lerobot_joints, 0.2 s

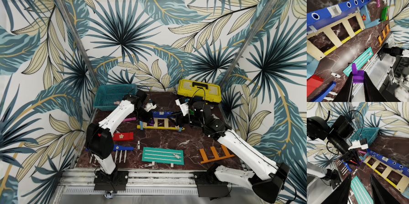R joints 36 66 64 -26 -18 16, 263 -44 308, 47 76 -45, 65 -65 -40, 44. L joints -26 99 90 -69 33 1, 284 65 196, -10 -57 -82, -47 -70 54, 23. Camera -114 68 893, 63 -1 -78, 0 -100 2
{"right_j1.pos": 36.5, "right_j2.pos": 65.8, "right_j3.pos": 63.7, "right_j4.pos": -26.2, "right_j5.pos": -18.5, "right_j6.pos": 16.0, "right_grip.pos": 47, "left_j1.pos": -25.7, "left_j2.pos": 99.4, "left_j3.pos": 90.5, "left_j4.pos": -69.3, "left_j5.pos": 33.3, "left_j6.pos": 0.9, "left_grip.pos": 24}

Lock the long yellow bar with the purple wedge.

{"right_j1.pos": 39.3, "right_j2.pos": 64.7, "right_j3.pos": 53.9, "right_j4.pos": -6.2, "right_j5.pos": -17.4, "right_j6.pos": 5.7, "right_grip.pos": 48, "left_j1.pos": -25.7, "left_j2.pos": 99.4, "left_j3.pos": 90.5, "left_j4.pos": -69.3, "left_j5.pos": 33.3, "left_j6.pos": 0.9, "left_grip.pos": 1}
